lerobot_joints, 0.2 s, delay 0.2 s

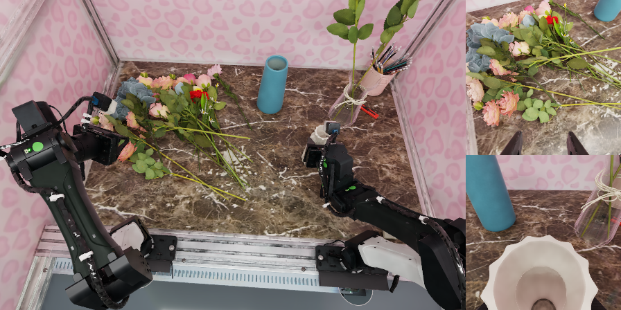R joints 29 66 20 22 25 10, 319 -208 132, 92 2 -39, 3 -100 0, 59. L joints 36 55 71 -78 36 47, 210 333 278, 65 -25 -72, -34 -94 1, 41. Camera -122 28 871, 46 3 -89, 6 -100 0
{"right_j1.pos": 28.9, "right_j2.pos": 66.4, "right_j3.pos": 19.6, "right_j4.pos": 21.8, "right_j5.pos": 25.4, "right_j6.pos": 10.3, "right_grip.pos": 64, "left_j1.pos": 36.3, "left_j2.pos": 55.4, "left_j3.pos": 71.1, "left_j4.pos": -77.7, "left_j5.pos": 35.7, "left_j6.pos": 46.6, "left_grip.pos": 44}

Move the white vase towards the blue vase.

{"right_j1.pos": 28.9, "right_j2.pos": 66.5, "right_j3.pos": 19.8, "right_j4.pos": 21.6, "right_j5.pos": 25.4, "right_j6.pos": 10.3, "right_grip.pos": 27, "left_j1.pos": 36.3, "left_j2.pos": 55.4, "left_j3.pos": 71.1, "left_j4.pos": -77.7, "left_j5.pos": 35.7, "left_j6.pos": 46.6, "left_grip.pos": 44}
